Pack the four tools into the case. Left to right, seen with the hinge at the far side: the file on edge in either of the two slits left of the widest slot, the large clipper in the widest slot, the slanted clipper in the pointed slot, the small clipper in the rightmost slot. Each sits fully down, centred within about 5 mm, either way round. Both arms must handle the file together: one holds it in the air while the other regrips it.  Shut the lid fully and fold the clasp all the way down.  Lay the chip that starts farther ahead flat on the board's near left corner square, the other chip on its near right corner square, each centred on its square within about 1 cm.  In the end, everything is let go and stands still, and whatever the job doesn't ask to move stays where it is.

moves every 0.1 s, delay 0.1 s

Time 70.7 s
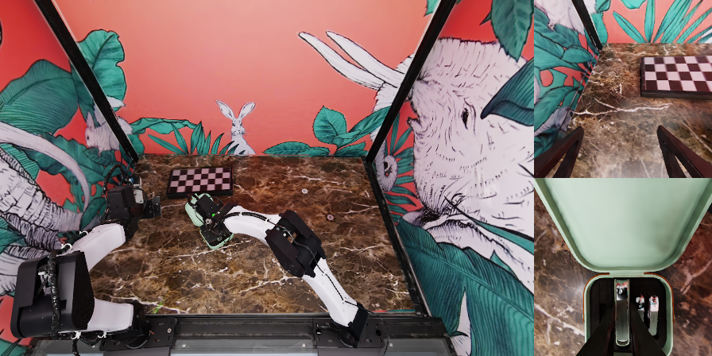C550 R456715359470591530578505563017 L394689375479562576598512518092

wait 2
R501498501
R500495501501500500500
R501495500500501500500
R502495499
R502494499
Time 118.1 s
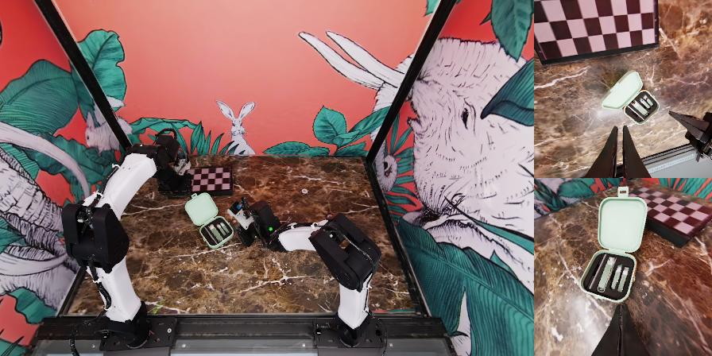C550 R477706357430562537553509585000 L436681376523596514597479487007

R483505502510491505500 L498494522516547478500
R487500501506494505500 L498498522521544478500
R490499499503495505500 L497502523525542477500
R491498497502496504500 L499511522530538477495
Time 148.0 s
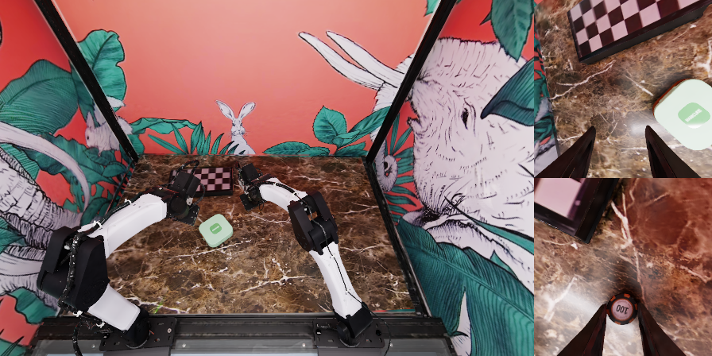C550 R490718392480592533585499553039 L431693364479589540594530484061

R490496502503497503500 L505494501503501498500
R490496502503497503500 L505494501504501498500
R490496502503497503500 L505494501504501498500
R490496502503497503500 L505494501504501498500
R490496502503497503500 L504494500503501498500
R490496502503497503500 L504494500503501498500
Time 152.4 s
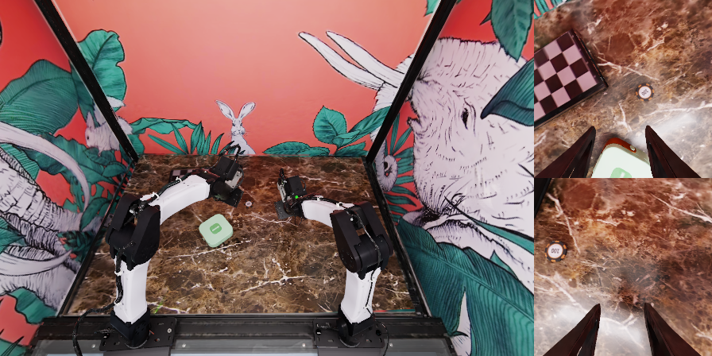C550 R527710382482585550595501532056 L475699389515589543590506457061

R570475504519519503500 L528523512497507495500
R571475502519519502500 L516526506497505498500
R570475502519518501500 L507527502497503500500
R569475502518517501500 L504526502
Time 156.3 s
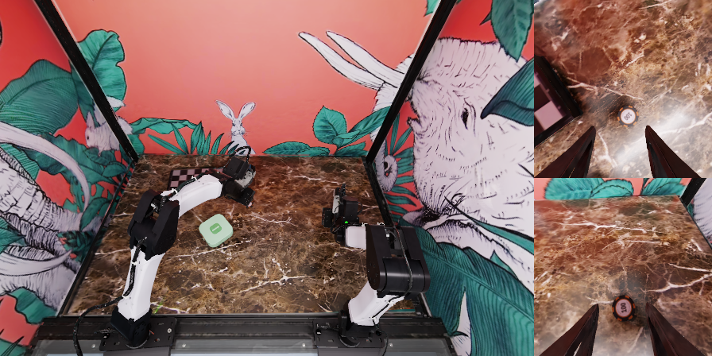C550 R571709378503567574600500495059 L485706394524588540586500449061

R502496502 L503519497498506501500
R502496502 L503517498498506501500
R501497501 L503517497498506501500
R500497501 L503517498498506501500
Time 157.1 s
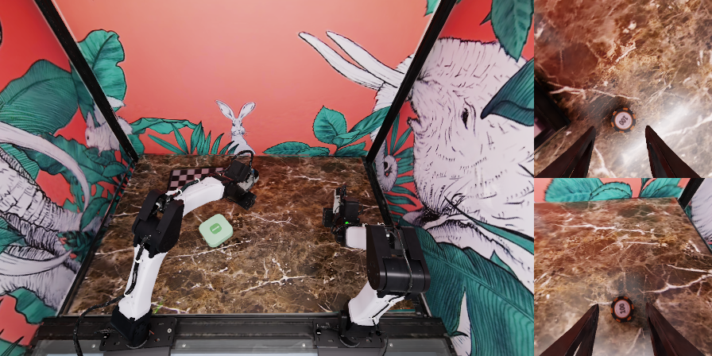C550 R572709378504566575600500495059 L487712393528589536580499441061

R500497500 L503515499499505501500
R500497500 L503517498498505501500
R500497500 L502516498498504501500
R500498500 L502516499498503501500
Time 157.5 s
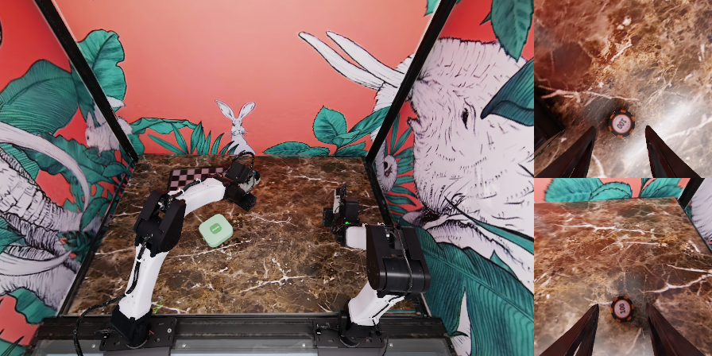C550 R572709378504566575600500495059 L488714393529589535578500437061

R500498500 L501515499
L501514499
L500515499
L499517497497501501500
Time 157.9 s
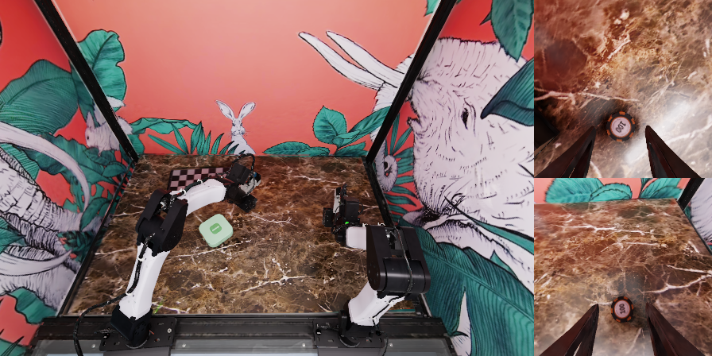C550 R572708378504566575600500495059 L488716393529589534577500436061

L499517497497501501500
L499518496496501502500
L498517496496501502500
L498516497497501502500
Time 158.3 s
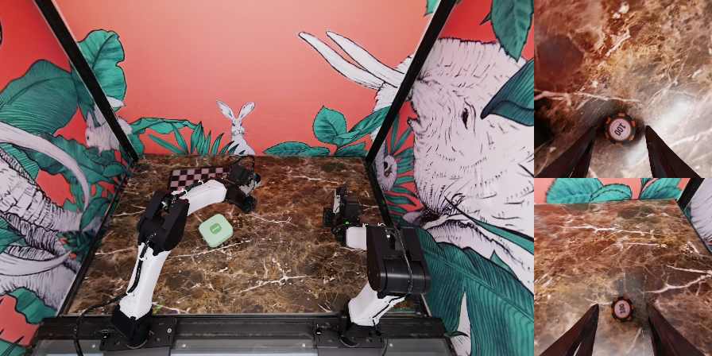C550 R572708378504566575600500495059 L488717392529590534577499436061

L498518496496501502500
L498521495496501502500
L500500500500500500500
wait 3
R500503500499500500500
R500506499498500500500
R499508498
R499511498497500500500
R499514497496500500500
R499514497496500500500
R499517497495499500500
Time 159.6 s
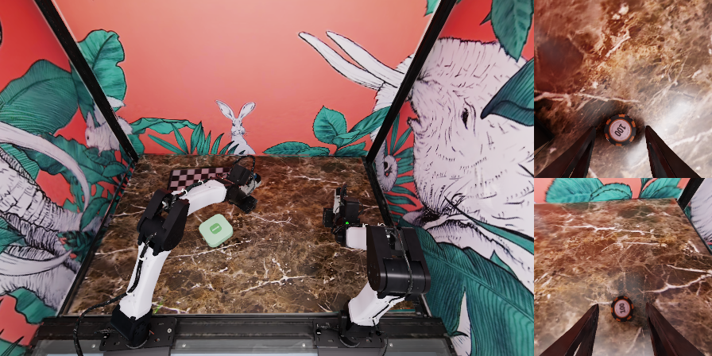C550 R572708378504566575600500495059 L488717393529589534577500436061

R499518497495499500500
R499519497495499500500
R499518497495499500500
R500518498496500500500
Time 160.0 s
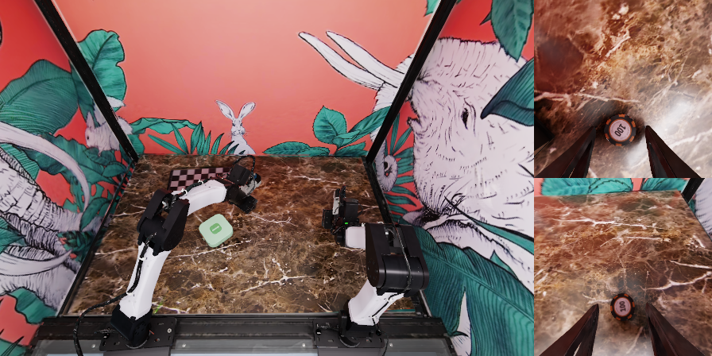C550 R572711377503568573600501495059 L488717393529589534577500436061

R500516499497500500500
R500516498496500500500
R500516498496500500500
R500515498496500500500
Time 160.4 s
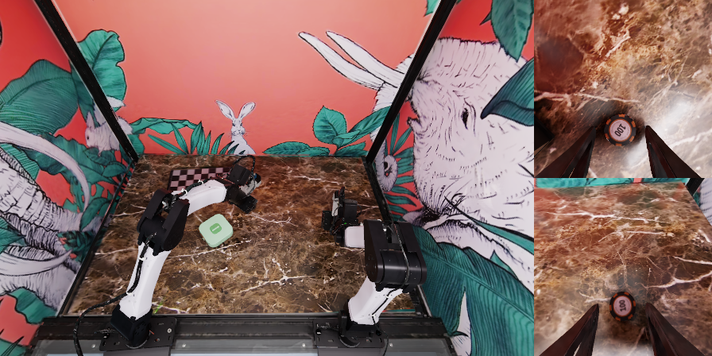C550 R572714377503570571600501495059 L488717393529589534577500436061

R500516497496500500500
R500516497496500500500
R500514497497500499500
R500515497496500499500
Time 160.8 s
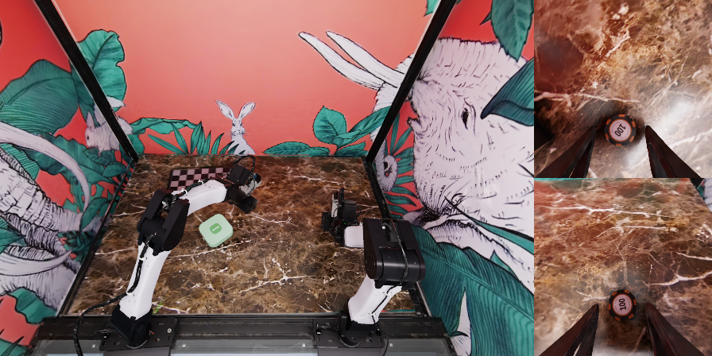C550 R572716376503571570600501495059 L488717393529589534577500436061

R500516496496500500500
R500516496496500500500
R500516496495500500500
R500517496495500499500
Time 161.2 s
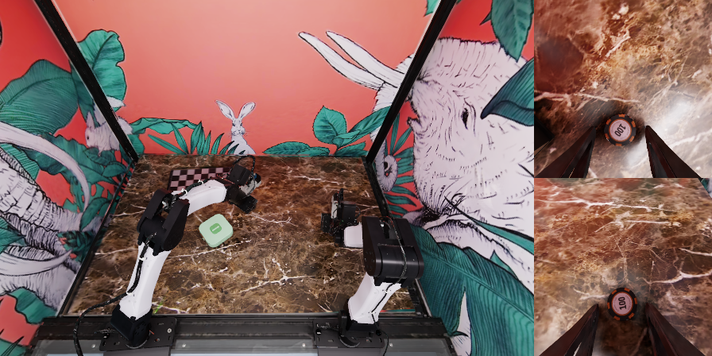C550 R572718376503572569600501495059 L488717393529589534577500436061

R500517495495500500500
R500517495495500500500
R500500500500500500500
hold
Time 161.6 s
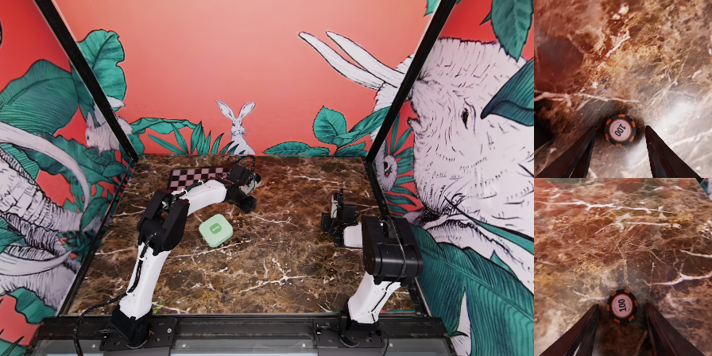C550 R572718376503572570600501495059 L488717393529589534577500436061

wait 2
R500501500500500500495 L500501500500500500495
R500501500500500500495 L500501500500500500495
R500501499500500500492 L500501499500500500492
R500501500500500500492 L500501499500500500492
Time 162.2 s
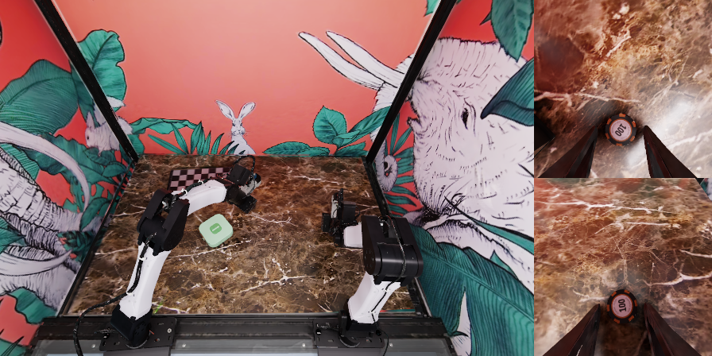C550 R572718376503572570600501495054 L488717393529590534577500436056

R500501500500500500492 L500501499500500500492
R500501500500500500492 L501501499500500500492
R500501500500500500492 L501501499500500500492
R500501500500500500492 L501501499500500500492
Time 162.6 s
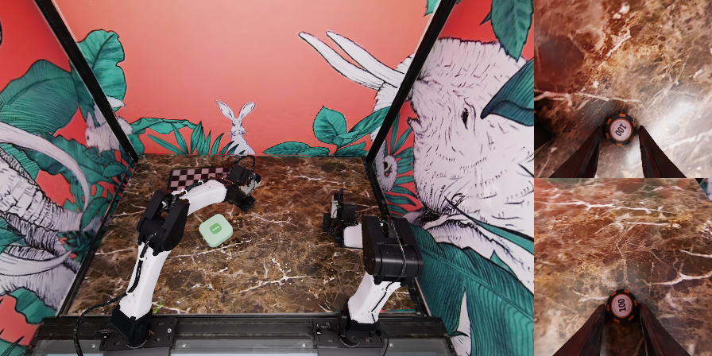C550 R572718376503572570600501495042 L488717393528590534577500436044

R500501500499500500492 L501501500500500500492
R500501500500500500492 L501501500500500500492
R500501500500500500495 L501500500500500500495
R500501500500500500495 L501501500500500500495
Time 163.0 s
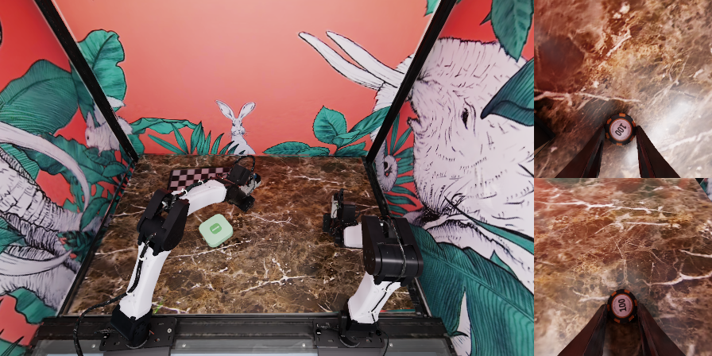C550 R572718376503572570600501495038 L488717393528590534577500436039

R500501500500500500506 L501501500500501500506
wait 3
R500493500 L501492500
R500485500 L501484500
R493477502500499500500 L495473501500499499500
R485472506500497500500 L490462504501497499500
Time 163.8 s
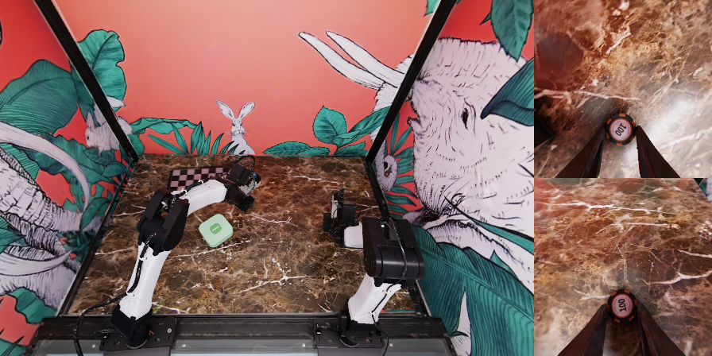C550 R572716376503572570600501495038 L487717392527591532577500436039

R467477513499494500500 L474449509503492498500
R452483518499491500500 L461437513505488497500
R440488519499490500500 L444434521507483496500
R438492519499490499500 L433441522508479497500
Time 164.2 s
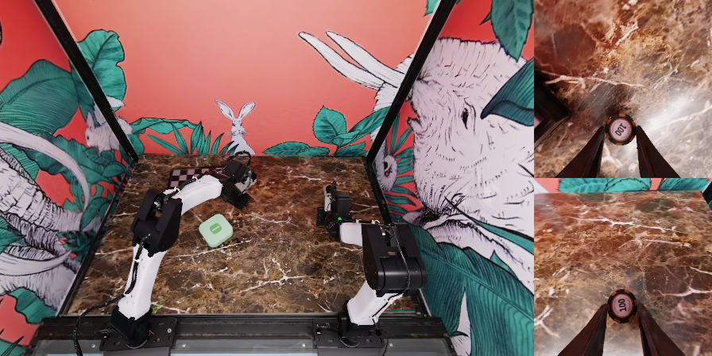C550 R561708380496570571600502504038 L481710391525592531580499440039

R438495520498491499500 L426462518506478498500
R439497521498491498500 L426479514504478499500
R440496521498492498500 L426487514504478499500
R439496522498492498500 L426484518506477499500
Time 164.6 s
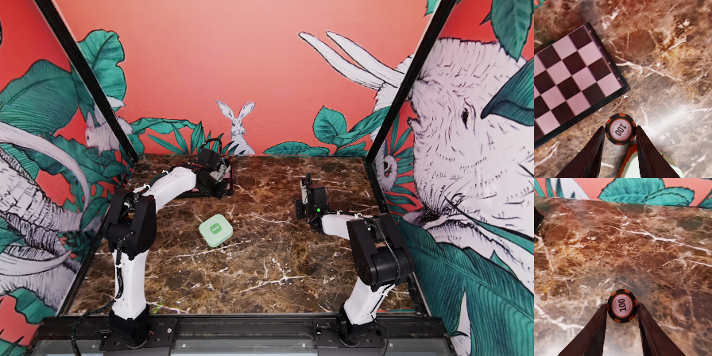C550 R539705386485569571598502519038 L458702395519591536591498458039

R438496521498491498500 L427479521509477499500
R438497520498491498500 L427475523511477499500
R438498519498491498500 L428474523511478499500
R437499519498490498500 L429475522510478500500
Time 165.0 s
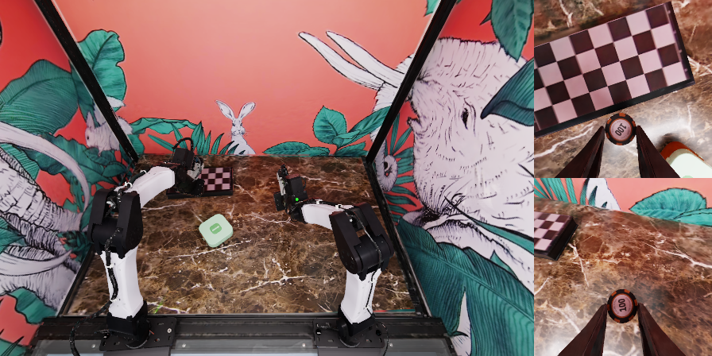C550 R518702393475568569595502532038 L434703398509592538598499479039

R436499519498490498500 L436477521510481500500
R436499518498489497500 L444478519510483501500
R435499517498489497500 L463484518510488501500
R434500516498488497500 L477490517509492501500
